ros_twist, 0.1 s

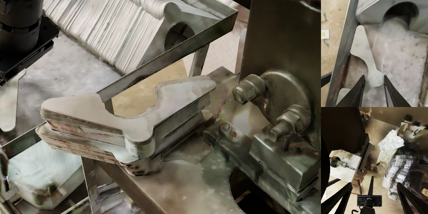R 279 -352 303, 48 1 -88, 1 -100 -1, 93. L 319 388 26, 10 41 -91, 99 -12 5, 40. Camera -26 -47 460, 62 34 -70, 49 -87 0

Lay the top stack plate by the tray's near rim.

right_twist: {linear: {x: 0.000, y: 0.000, z: 0.000}, angular: {x: 0.00, y: 0.00, z: 0.00}}
right_gripper: {position: 0.093}
left_twist: {linear: {x: 0.002, y: 0.000, z: -0.038}, angular: {x: 0.00, y: 0.00, z: 0.00}}
left_gripper: {position: 0.029}
